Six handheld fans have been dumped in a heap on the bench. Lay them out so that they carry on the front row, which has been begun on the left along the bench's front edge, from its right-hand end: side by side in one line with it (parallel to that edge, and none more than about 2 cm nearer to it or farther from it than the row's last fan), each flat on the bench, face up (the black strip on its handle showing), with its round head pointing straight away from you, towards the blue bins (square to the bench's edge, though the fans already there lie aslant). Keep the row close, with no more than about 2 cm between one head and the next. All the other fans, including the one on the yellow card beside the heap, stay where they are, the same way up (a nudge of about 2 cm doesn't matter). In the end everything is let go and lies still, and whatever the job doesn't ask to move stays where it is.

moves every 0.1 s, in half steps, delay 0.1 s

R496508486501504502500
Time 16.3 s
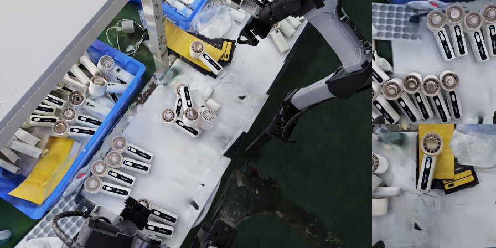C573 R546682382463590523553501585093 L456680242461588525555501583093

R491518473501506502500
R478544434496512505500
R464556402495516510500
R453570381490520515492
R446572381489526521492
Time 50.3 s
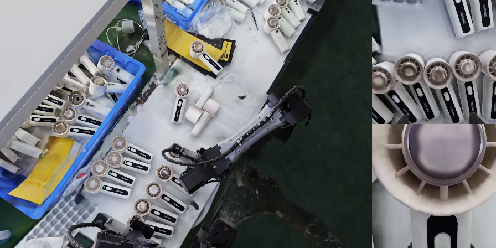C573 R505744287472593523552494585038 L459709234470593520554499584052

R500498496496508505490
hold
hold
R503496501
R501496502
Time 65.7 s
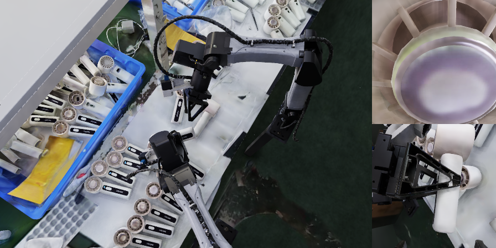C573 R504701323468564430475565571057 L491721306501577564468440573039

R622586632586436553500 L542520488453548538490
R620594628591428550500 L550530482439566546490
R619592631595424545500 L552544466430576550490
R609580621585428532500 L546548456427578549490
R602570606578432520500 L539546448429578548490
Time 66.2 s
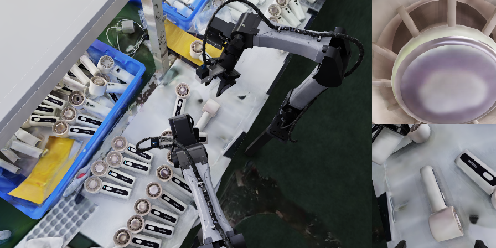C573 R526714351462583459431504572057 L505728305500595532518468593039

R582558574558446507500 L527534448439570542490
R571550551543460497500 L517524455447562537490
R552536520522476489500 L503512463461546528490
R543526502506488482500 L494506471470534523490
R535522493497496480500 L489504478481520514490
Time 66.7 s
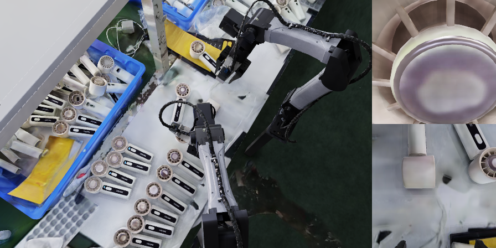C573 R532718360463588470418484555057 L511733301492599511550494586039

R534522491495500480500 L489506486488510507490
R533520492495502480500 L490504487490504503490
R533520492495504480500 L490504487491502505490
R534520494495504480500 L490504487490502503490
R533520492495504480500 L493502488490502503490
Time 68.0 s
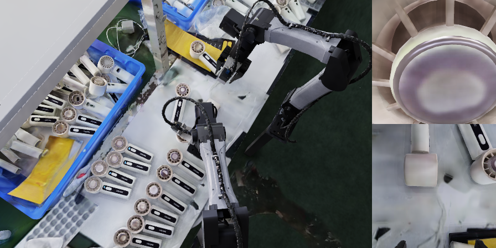C573 R533719359465589470417485553057 L511734301491599509553497585039

R525518494495504484500 L491500489493502504490
R517514494495504489500 L491500489493502504490
R511510495498502492500 L491500489493502504490
R510510497498502492500 L490500487491502505490
R510508497497502495500 L492500486491502505490
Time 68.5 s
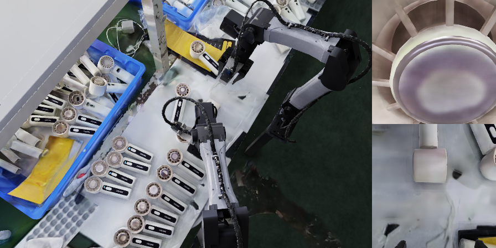C573 R535720359468590469417489554057 L511734301491599509553497585039

R507508496497502495500 L491500489493502504490
R507508496497502495500 L492500491493502504490
R507508496497502495500 L492500491493502504490
R507508496497502495500 L493500492493502504490
R507508496497502495500 L493500492493500504490
R507508496497502495500 L493500492493500504490
R507508496 L493498492495500503490
R505506497 L491498494495500503490
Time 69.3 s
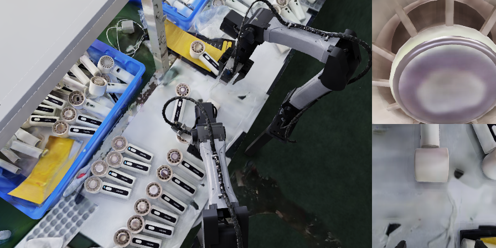C573 R536720359469590468416491554057 L511734300491599508554498584039

R503502498 L491498494496500505490
L494498494496500505490
L494498494495502503490
L491498494495500503490
L488510491495500508490
L485522490493502511490
L488544491493502511490
L491564489494500509490
L493572492494500506490
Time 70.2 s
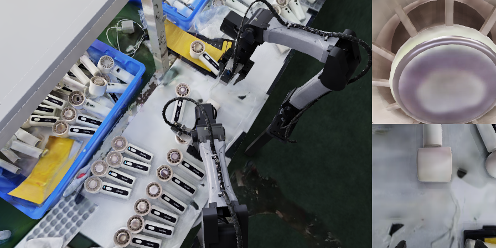C573 R536720359470590468417492555057 L510740299489599506554501584039

L495568496496500505490
L494554501
L494546501
L493534500
L495526499
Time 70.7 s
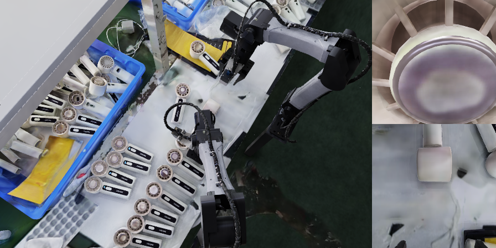C573 R536720359470590468417492555057 L510749299489599506554501584039

L496516498498500504490
L500510496498500501490
L499508491496500500523
L500508488496500500523
L500508488496500500519
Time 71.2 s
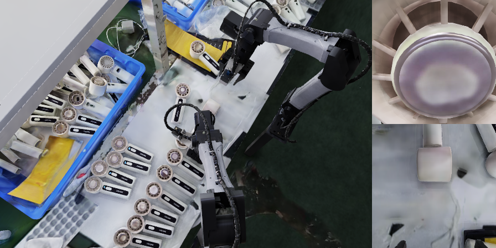C573 R536720359470590468417492555057 L509750300489599508554499584060

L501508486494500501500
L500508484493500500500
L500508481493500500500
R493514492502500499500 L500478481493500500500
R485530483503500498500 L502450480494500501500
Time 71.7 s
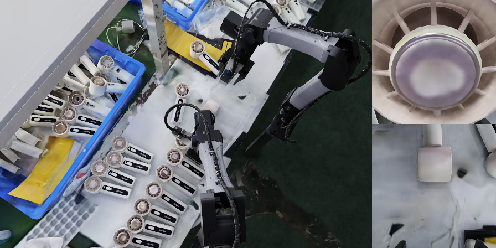C573 R536722358471590468417493555057 L509750300489599508554499584061

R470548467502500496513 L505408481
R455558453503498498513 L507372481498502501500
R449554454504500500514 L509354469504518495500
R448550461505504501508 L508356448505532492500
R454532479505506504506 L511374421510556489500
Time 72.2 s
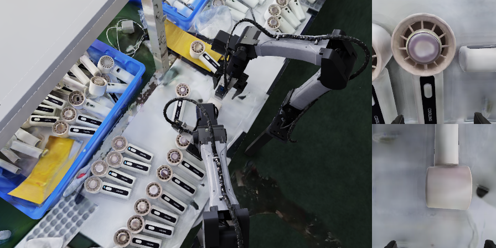C573 R532733347478592467415498552077 L511726300491598517561492579061

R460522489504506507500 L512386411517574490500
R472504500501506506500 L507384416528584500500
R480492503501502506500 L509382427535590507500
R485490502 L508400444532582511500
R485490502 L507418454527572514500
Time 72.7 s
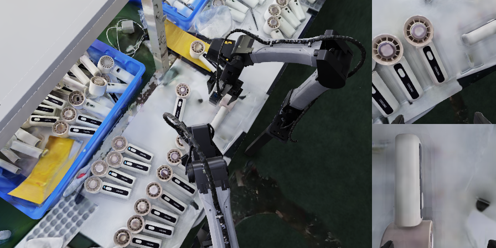C573 R530734346477592468416498554078 L509702288500592540587480546061

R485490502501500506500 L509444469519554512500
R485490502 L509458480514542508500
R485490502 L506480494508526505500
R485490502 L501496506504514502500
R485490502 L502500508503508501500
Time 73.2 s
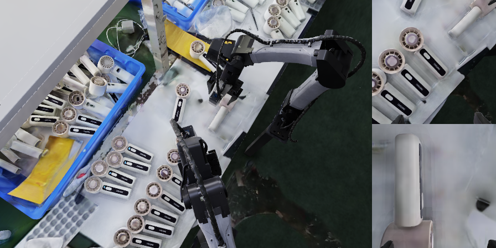C573 R530734346476592468416498554078 L509696284504588547596483524061

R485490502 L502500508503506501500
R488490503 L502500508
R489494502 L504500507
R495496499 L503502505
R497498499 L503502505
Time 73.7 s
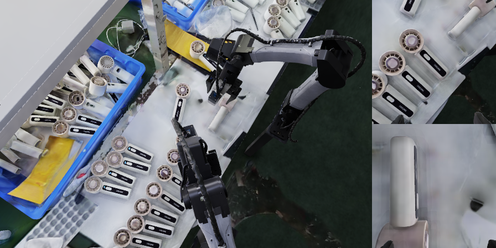C573 R528733347475591468416495554078 L509696285504588547596483523061

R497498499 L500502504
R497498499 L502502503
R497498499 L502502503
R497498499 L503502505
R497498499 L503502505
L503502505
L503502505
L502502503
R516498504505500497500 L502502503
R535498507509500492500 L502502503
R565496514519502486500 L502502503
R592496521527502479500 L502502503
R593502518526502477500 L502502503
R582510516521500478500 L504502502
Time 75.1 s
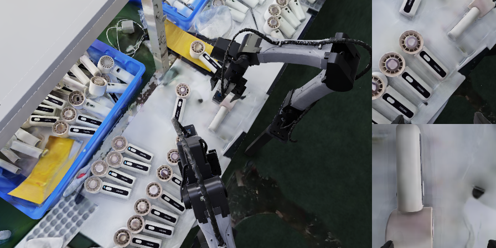C573 R535730349477595478417493555078 L509696285504588548596483522061

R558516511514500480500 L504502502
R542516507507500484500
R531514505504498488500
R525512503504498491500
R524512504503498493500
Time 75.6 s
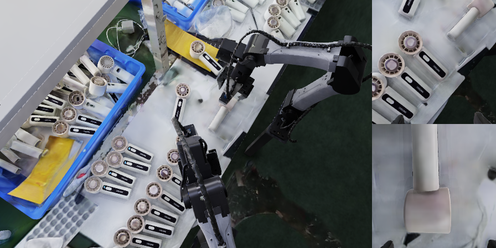C573 R539731350481597482416494555078 L509696285505588548596483521061

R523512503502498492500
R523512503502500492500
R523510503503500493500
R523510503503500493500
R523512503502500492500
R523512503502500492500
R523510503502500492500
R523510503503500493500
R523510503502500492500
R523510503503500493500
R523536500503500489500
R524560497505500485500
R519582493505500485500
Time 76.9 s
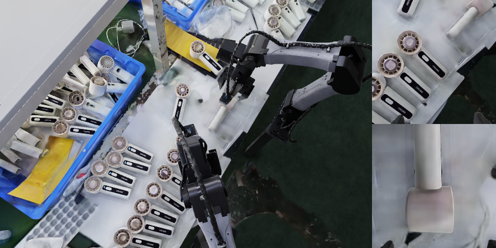C573 R541734349484597483416496554078 L509696285505588548596483521061

R509590492507500489500
R501582495506502494500
R497570499506502499500
R495550503507504500500
R499538503506504499500
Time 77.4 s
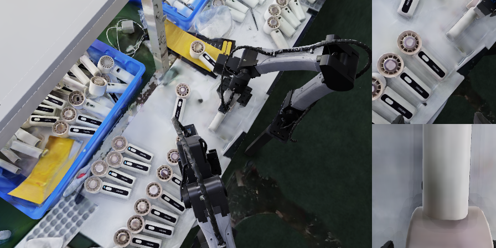C573 R541748347488598483415498553078 L509696285505588548596483521061

R499516503503504501500
R502504503501504502500
R507502500501502497460
R510502501501502497460
R510502501501502497460
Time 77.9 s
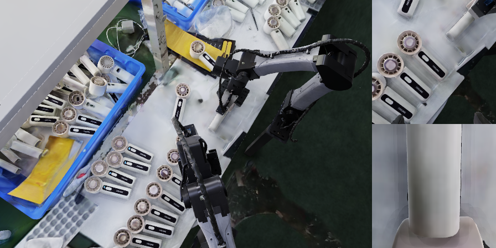C573 R540748347486598484416497554053 L509696285505588548596483521061

R508502502501502497460
R508502502501502497460
R508502502501502497460
R507482500500502500490 L516498500493492485500
R506462499 L534496498486484473500
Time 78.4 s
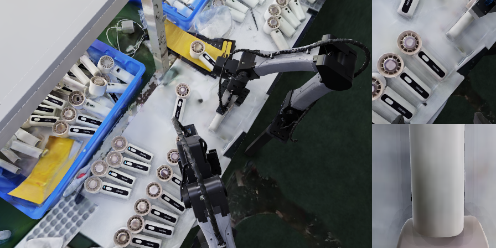C573 R540748347487598484416497554053 L510697285507588546595481523061

R494428490496496509490 L551490499478470457507
R479398480495492519490 L563478499476458449507
R442402455490476546490 L555476495477458455506
R414420428485462568490 L543482490480464463500
R401436406481448584490 L523488491488474477500
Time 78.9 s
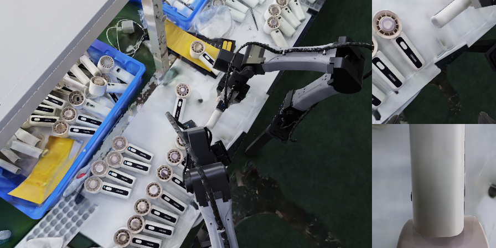C573 R533733343471594481414483548053 L518695287519590538584465541069

R390438396480442594490 L507492496495482489500
R395422388481436603490 L501490497500488496500
R397404385483432611490 L501490497501492497500
R417390387486432612490 L501490497
R436382391488434611490 L501490497
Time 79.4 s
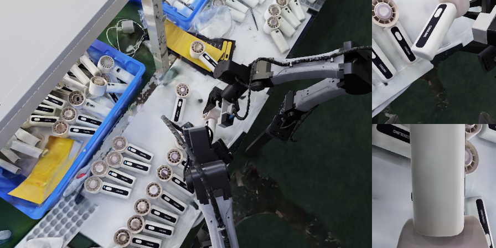C573 R517726321440564452422440519053 L519695287521590537580462547069

R456396408490442595490 L501490497
R469410423492448582490 L501490497
R480426444494462567490 L501490497
R488444458496470551490 L501490497
R492458479497484534490 L501490497
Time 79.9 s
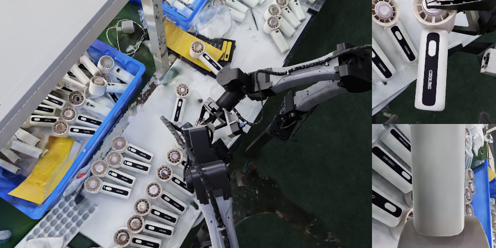C573 R513716310435539435444418506053 L519695287521590538579462549069

R489464493500494523490 L501492497
R492474498500498516490 L501494497
R493478500501498513490
R493478500501498513490
R493478500501498513490
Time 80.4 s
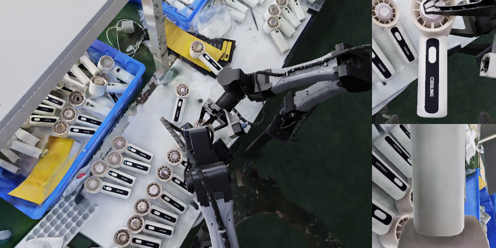C573 R512715309435536433447415505053 L519694286521590539578461548069

R493478500501498513490
R493478500501498513490
R493478500501498513490
R495480499500500512490
R497484499501500509490
R497488499500500507490
R499490498
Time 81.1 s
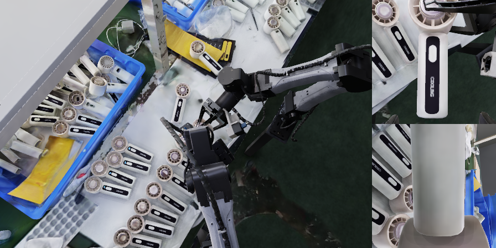C573 R511713309434534433451413505053 L519694286521590539579461548069

R500492500
R502494499
R502494499
R502494499
R502496499
R502496499
R502496499
R502496499
R502496499
R502496499
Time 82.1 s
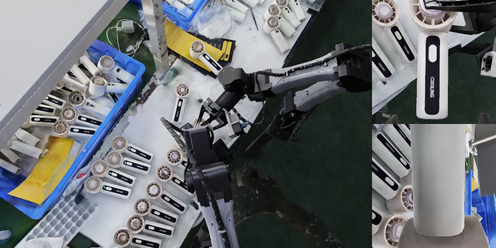C573 R511712309433533433452412504053 L519694286521590539579461548069

hold
hold
hold
hold
hold
R503502498
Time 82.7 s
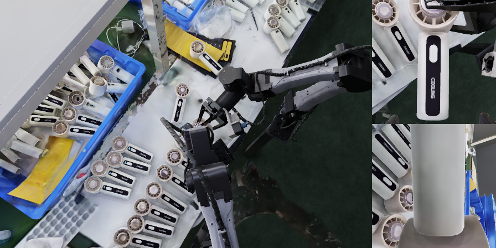C573 R511712309433532433453412504053 L519694286521590539579461548069

R502504499
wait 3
L505512504503506501500
L510524508507510500500
L513550518509510499500
L516570526508508498500
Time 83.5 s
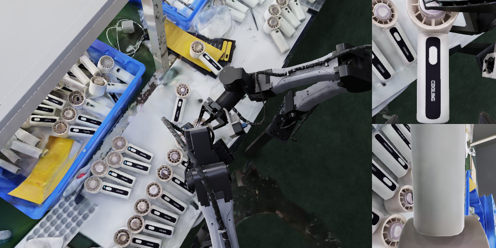C573 R511712309433532433453412504053 L520697287521590539579461547069

L509574534505506501500
L503572543503502505500
L500554538
L497544530
L497524518503498501500
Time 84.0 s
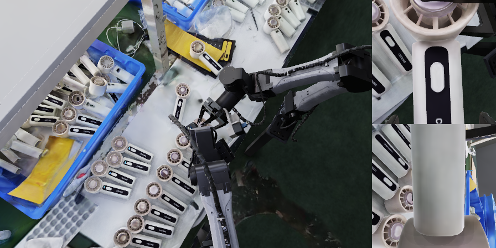C573 R511712309433532433453412505053 L521708291521590539581462544069

L502510511503498498500
L503510505502498496460
L501510502501500497460
L500512500499500498461
L503510501501500497474
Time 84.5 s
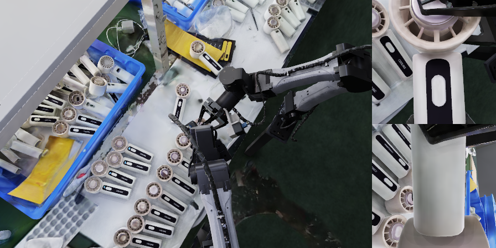C573 R511712309433532433453412505053 L521708292520589540581462544038

L503510501501500497474
L503510501501500497474
R500500500500500500527 L503510501
R500500500500500500527 L503510501
R500500500500500500524 L503510501
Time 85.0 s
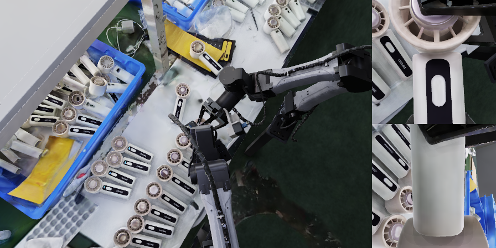C573 R511711309433531433454411505078 L521709292520590540581462545038

R501506502 L502504503
R501508502 L502498508
R501508502 L502496508
R519500512500498496500 L501496506
R534490521500496496500 L500496504
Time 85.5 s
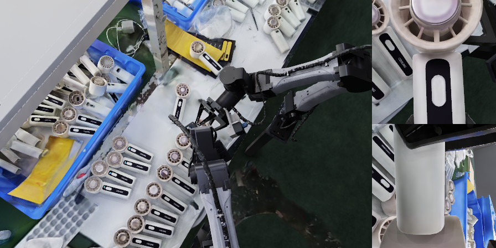C573 R511711309434531432454411505078 L521710292521589540581461545038

R553478552495504489500 L499496503
R566470582492514479500 L501496502
R549486596485540455500
R531502593474558434500 L500502493
R519524582464570417500 L498508513494492509490
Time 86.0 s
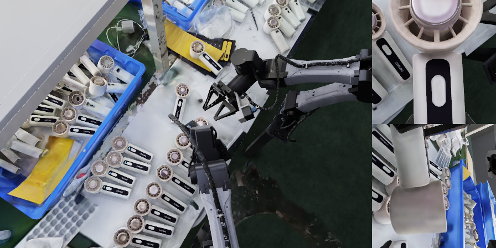C573 R519703323427533440448417518078 L522710293521588542581460544039

R517542586457582407500 L499516533490484518490
R523544591456592408500 L504554568484462543490
R531542593455598410500 L501582598482442563490
R540548597453604411500 L494602614498422578490
R549552599454608413500 L477606617519410589490
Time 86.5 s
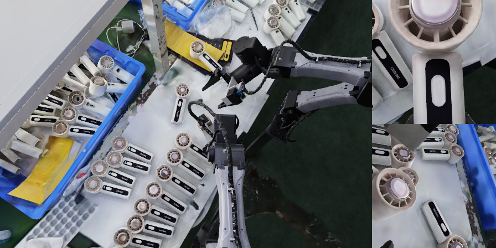C573 R520706337425557466438457566078 L529725303496596528580486558039

R560548599457612418500 L458592589534418582490
R571540597460616423500 L448574569542430573490
R583528595465618430500 L446536542538452552490
R589520593469620434500 L446520519529468536490
R598514588475618440500 L457506503515480521490
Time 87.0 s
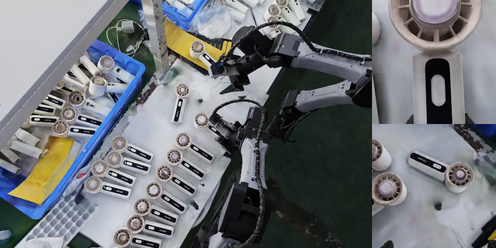C573 R528709354440579495486496599078 L528744314455584531559501581038

R604510582480616444500 L471502499507488512490
R601508570487604452500 L476496498503492512490
R594504558491590459500 L475498494500494512490
R579504541495568465500 L473498491498494513490
R566502532500550472500 L472498489497494514490
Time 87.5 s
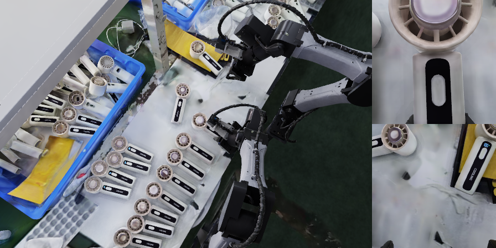C573 R540708365462591515543503590078 L528745315455583534557497582039

R545500520500530481500 L473496491497494514490
R531496512503516489500 L475496490497494514490
R522494510504508491500 L475496490497494514490
R521494508505506492500 L475496490497494514490
R521494508505504492500 L475496490497496514490
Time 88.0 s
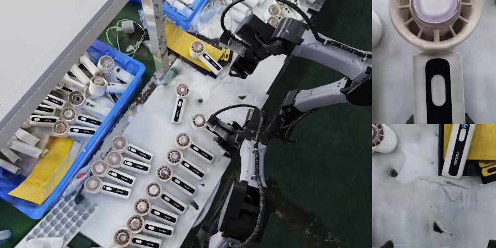C573 R542708366467593517552503585078 L528745315455583534556497583039

R521496508505504492500 L475496490497496514490
R521496508505502492500 L475496490497496514490
R521496508505502492500 L475496490497496514490
R521496508505502492500 L475496490497496514490
R521496508505502492500 L475494490497496514490
R521496508505502492500 L476494491497496514490
R519496507505502492500 L479494492496496512490
R513494506504502495500 L481496493497496511490
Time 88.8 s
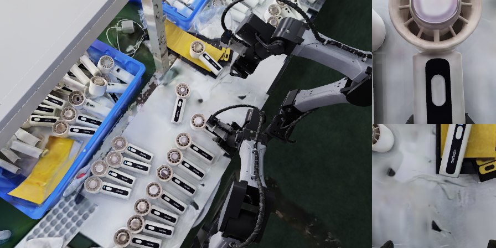C573 R544708367469593518554501584078 L527745314453582533556498583039

R507496503 L484496493497498511490
R505498501 L485496495499498510490
R504498502 L485496495498498508490
R503498501 L485496495498498508490
L486496497498498508490
R503498501 L486496497498498508490
L488496496498498508490
L488496496498498508490
L488496496498498508490
L488496496498498508490
L488496496498498508490
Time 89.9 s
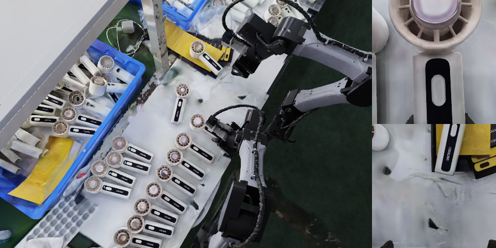C573 R545708367470593519554500584078 L526745314452581533555499583039

L488496496498498508490
L492498498499498505490
L495498499
hold
hold
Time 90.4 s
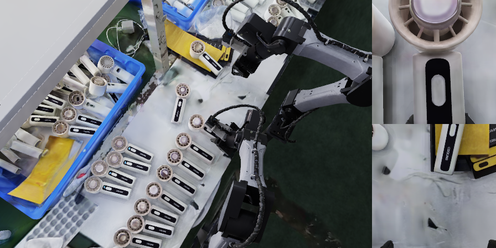C573 R545708367470593519554500584078 L525745313450580532555501584039

hold
L487502498500500504490
L478504495504500507490
L478522490502500508490
L484536489500500507490
L495526499
L500520507
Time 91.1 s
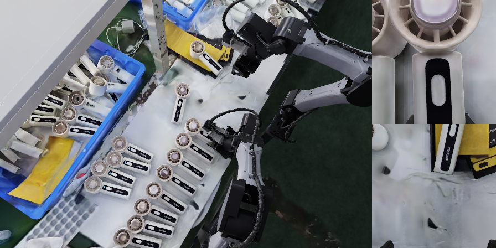C573 R545708367470593519554500584078 L522749311446578531553503585039

L506516506502504499490
L509512504502504496490
L510510501501504497522
L510508501500504496522
L510506501500504496518
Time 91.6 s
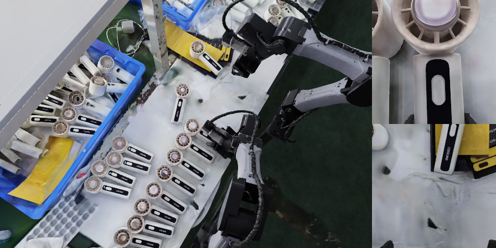C573 R545708367470593519554500584078 L522749312446578532553501585059

L509508499498504497500
L511508498498504497500
L510510497497504495500
R510502508496498498500 L516482495497504495500
R518506517492498495500 L524456493499506494500
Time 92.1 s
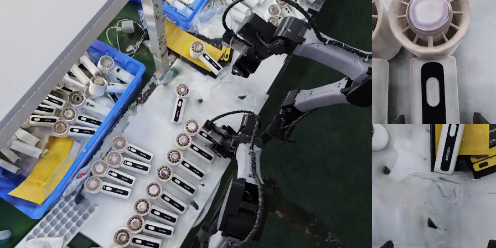C573 R546708368471594520554499584078 L521749312446577532553502585059

R535506542492498495500 L529416490499506494500
R545508562492496498500 L532382487500506493500
R538506570496494500500 L502388503476522487500
R524502567500488504500 L468416513448540485500
R508502544501484506500 L432464530432570476500
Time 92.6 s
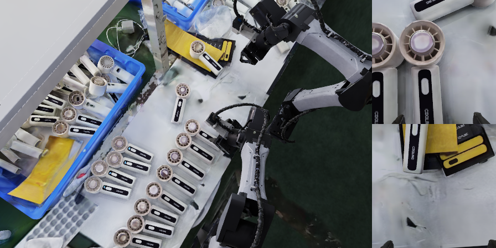C573 R555707382472594520558499581078 L519726317451580533560503580059

R502502529500484507500 L415504538424596471500
R497504511499488503500 L425536543431622467500
R498504501498494501500 L443540556447638462500
R496506498 L461532563471644464500
R496506498 L472522573491646466500
